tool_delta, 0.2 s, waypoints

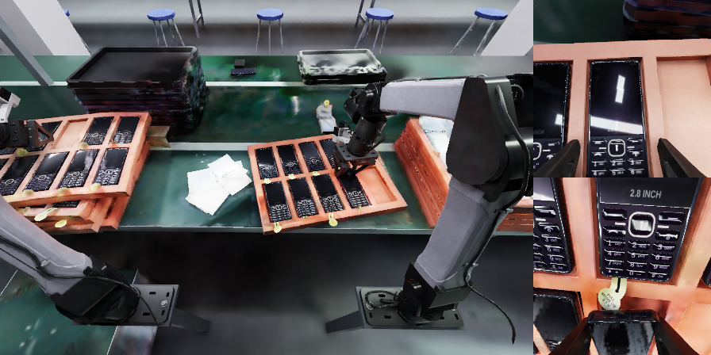R 236 510 415, -8 100 -5, 97 9 23, 56. L -655 415 461, -7 76 64, 99 -1 11, 73. Camera 557, 0 79 61, 100 1 0

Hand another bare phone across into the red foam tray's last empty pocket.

R487513501497500499493 L487495506503495499499
